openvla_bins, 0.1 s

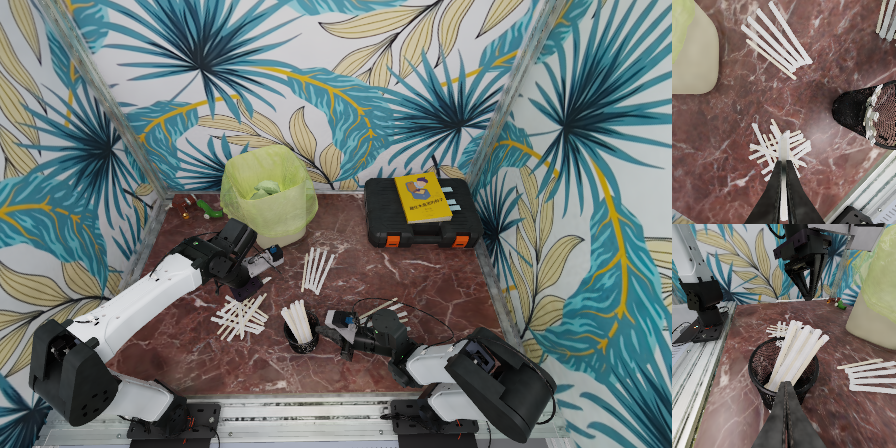R -39 264 773, -94 -7 32, 26 -78 57, 0. L -208 159 803, 20 41 89, 57 69 -45, 7. Camera 877, 1 -62 -79

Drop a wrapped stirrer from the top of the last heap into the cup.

128 128 128 128 128 128 0 133 126 121 135 132 121 0
